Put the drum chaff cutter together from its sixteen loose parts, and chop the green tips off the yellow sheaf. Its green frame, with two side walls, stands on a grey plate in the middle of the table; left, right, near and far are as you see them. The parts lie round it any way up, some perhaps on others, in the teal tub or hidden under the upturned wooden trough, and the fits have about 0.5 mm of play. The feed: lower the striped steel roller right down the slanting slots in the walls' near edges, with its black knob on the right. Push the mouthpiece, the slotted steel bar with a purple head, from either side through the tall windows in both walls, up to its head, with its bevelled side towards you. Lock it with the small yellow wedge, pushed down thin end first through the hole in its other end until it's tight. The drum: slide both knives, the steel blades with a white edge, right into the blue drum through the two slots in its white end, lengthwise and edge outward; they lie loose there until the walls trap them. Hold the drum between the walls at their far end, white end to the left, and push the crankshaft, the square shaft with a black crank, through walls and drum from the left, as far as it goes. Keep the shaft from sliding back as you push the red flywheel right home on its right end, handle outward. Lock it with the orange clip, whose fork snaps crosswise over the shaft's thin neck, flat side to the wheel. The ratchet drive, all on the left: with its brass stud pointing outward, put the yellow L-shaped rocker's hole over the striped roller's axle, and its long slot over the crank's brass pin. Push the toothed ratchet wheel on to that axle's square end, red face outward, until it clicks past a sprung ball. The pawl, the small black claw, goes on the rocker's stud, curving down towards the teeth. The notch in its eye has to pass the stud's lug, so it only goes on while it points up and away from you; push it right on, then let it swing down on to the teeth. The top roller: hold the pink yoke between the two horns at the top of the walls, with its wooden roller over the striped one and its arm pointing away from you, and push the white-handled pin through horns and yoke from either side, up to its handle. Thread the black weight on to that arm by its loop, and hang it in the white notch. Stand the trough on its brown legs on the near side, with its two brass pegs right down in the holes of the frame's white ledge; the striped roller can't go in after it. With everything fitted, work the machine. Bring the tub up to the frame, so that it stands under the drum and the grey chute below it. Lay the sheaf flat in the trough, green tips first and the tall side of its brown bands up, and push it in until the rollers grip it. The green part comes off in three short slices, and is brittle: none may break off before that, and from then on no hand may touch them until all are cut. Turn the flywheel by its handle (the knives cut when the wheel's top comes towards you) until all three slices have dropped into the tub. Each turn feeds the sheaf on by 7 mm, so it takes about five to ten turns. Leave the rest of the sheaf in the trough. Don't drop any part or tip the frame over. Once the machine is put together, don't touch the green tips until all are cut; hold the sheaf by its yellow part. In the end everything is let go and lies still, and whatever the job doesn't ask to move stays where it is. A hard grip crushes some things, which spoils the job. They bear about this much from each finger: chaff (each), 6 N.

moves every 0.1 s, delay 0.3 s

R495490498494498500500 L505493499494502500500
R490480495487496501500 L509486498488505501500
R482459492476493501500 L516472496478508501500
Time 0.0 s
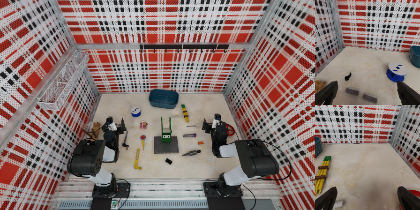C551 R592696377514522596599493487091 L430690374483508598598495518091

R474450488466490502500 L523468497467511501500
R470462479453488502500 L528480493455514502500
R469480468441487501500 L530496486444516503500
R468483459434486500500 L532499478438517504500
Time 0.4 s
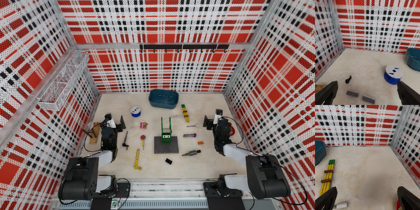C551 R587674379509529595600493493091 L433673375487514598599496513091

R466472453432485500500 L534489472437518504500
R469473451438486500500 L534482467438519504500
R474479449444488500500 L533482462437519504500
R483497450455491500500 L528491458442517504500
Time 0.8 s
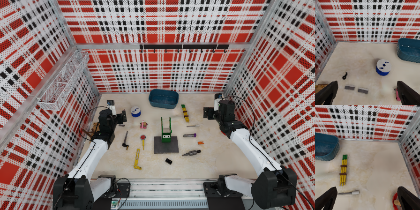C551 R581662379501559581600493504091 L440665377496546589600500504091

R492513454466495499500 L523496456449515503500
R499524459476498499500 L514507457462510502500
R499517473485499499500 L506516460473506502500
R497508486492499500500 L502516468483504501500
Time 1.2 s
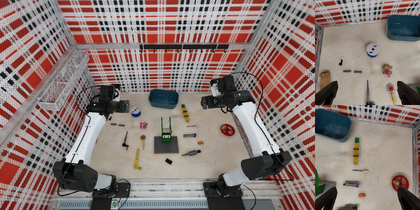C551 R574652373494583555599497515091 L448654377506578562599502488091

R497505492495499501500 L502507482490503501500
R497504495496499501500 L503502491495503500500
R497502498 L503500495497502500500
R498501500 L503499497
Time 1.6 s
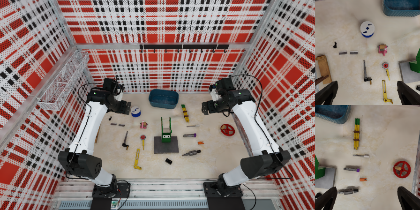C551 R575656367494589544599498516091 L449657368507590544599500485091

L502498499
hold
R500498501
hold
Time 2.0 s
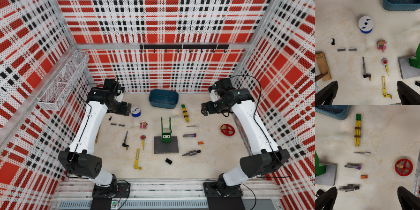C551 R574657366493590542599499517091 L450657366507591541599500483091

hold
hold
hold
R501507500501493500495
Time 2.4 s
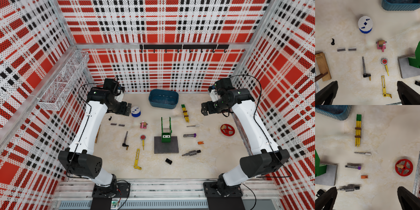C551 R574657366493590543599499517091 L450657366507591541599500483091

R502515500501486500495
R503530499502473499487
R504538497503463499489
R503541498505455500484
R499540500507450501489
R497540501508447502484
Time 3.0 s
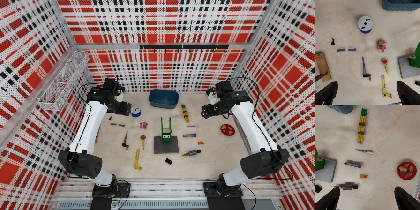C551 R575666365486592537594501534077 L450657366507591541599500483091

R495543499508446502489
R496547498506446502486
R496551495504445502492
R497551493504446503494
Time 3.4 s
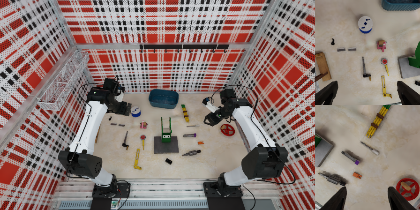C551 R576679364470591529570501571056 L450657366507591541599500483091

R498551491504446503500
R492551489503454503500
R486552489503463504500
R483543489502476504500
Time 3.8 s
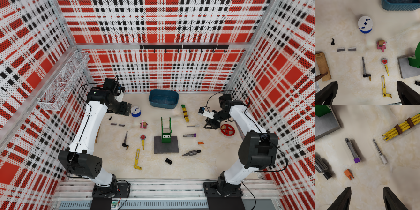C551 R576697364458590510523500597047 L450657366507591541599500483091

R482535491501486503500
R486520493501492503500
R492511494500496503500
R496506493499498503500
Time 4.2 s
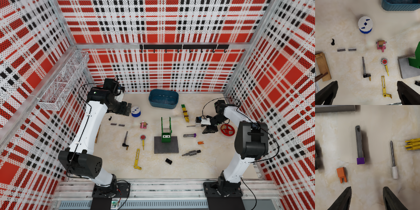C551 R574709363456590502501498600047 L450657367507591542599500483091

R497506490497498503500
R497506488496498503500
R497506487496498503500
R498505489496499502500
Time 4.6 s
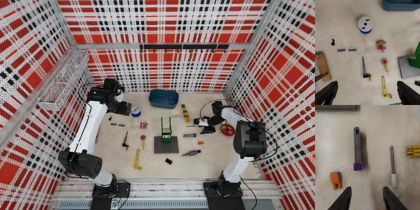C551 R572710365456590505498494600047 L450657367507591542599500483091

R499503492497499501500
R499501495
R500501496
R500501497
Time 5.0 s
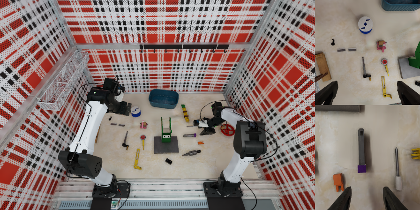C551 R571711362454589502497496600047 L450657367507591542599500483091

hold
hold
hold
hold
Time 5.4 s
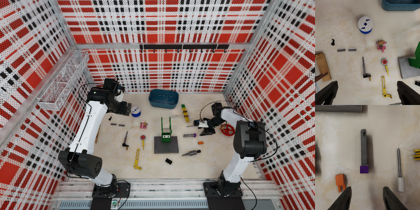C551 R571711362454589501496497600047 L450657367507591542599500483091

hold
R496508500
R493515499
R492517500
R491515503
R492511507503501500500
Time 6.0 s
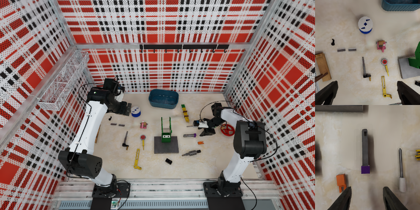C551 R571714360454589499496499600047 L450657367507591542599500483091

R493509508503502500500
R493509507503502500500
R495506507
R495506507
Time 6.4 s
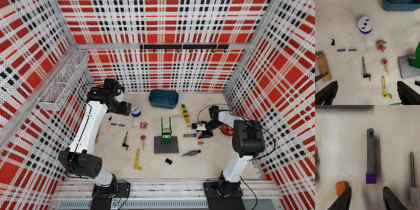C551 R569718359454589498495500600047 L450657367507591542599500483091

R495506507
R494507506
R495505505
R496502506
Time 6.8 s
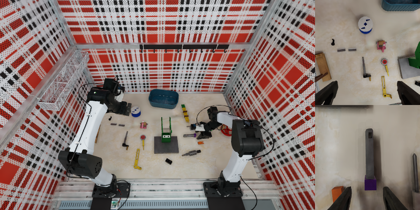C551 R568720360454589499496499600047 L450657367507591542599500483091

R498500506
R498500505
R498500505
R498500504
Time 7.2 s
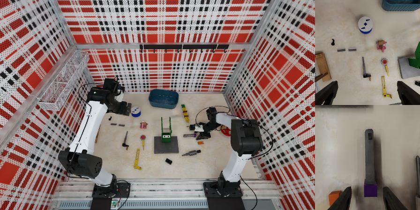C551 R567722360454589499496499600047 L450657367507591542599500483091

R498500504
R499500503
hold
hold
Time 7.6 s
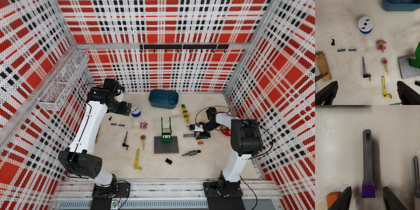C551 R566722361454589501497498600047 L450657367507591542599500483091

hold
R500500500499500500461
R500500500500500500461
R500499500500500500480
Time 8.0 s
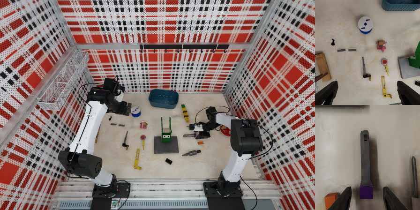C551 R566722361454589501497497600047 L450657367507591542599500483091

R500499500500500500492
R500499500500500500492
R500499500500500500492
hold
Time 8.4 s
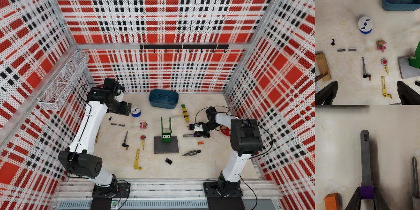C551 R566722361454589501497498600016 L450657367507591542599500483091

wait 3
R500491500
R501482499
R496465500
R492449504501500501490
R480435508503501503490
R471431507503502504490
R464441502501503505490
R461451498499503505490
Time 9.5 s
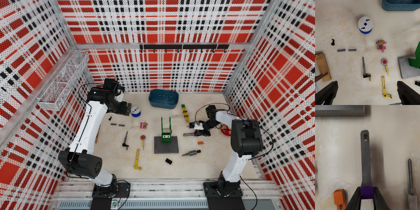C551 R563710363454589500497498600016 L450657367507591542599500483091

R468467497499503505490
R476477499500503504490
R483483501501503504490
R486484504503503503490
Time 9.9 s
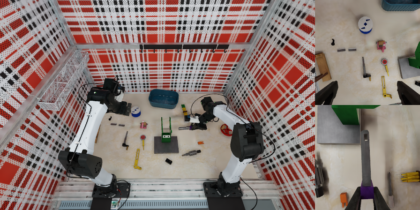C551 R552699362452588499497500600016 L450657367507591542599500483091

R487484506504502503490
R487485507505501503490
R488485508505501503490
R488485509506501503490
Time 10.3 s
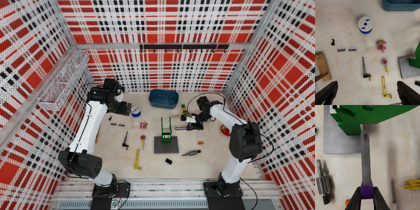C551 R549699361452588497499503600016 L450657367507591542599500483091

R490486509506501503490
R492487510506501503490
R495487510506501503490
R496487510506500503490
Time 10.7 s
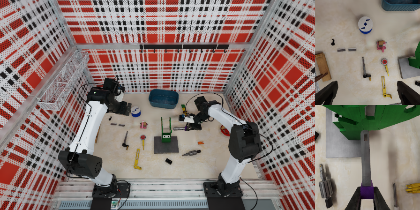C551 R546699360452588496499504600016 L450657367507591542599500483091

R496487510506500503490
R496487509506500503490
R497488508506500503490
R497490505504500502490
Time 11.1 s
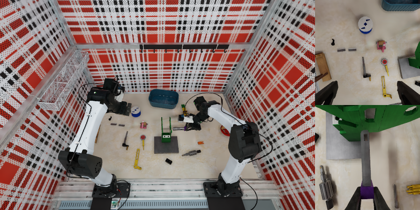C551 R545698361452587498500503600016 L450657367507591542599500483091

R498492503503500502490
R499493502
R499496500
hold
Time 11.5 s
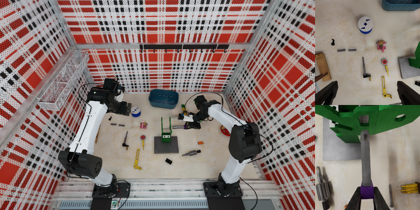C551 R545696363451587501500499600016 L450657367507591542599500483091

hold
hold
hold
R498500498498501499490
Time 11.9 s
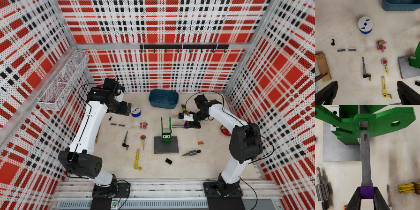C551 R544695363450586502500498600016 L450657367507591542599500483091

R496499497497501499490
R495499496497502499490
R496501496497501499490
R498503496497501499490
R500503497
R500503497
R499503497
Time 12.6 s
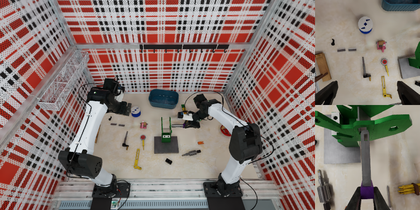C551 R543694363449586501501499600016 L450657367507591542599500483091

R499503497
R500503498
R501503499
R501503500
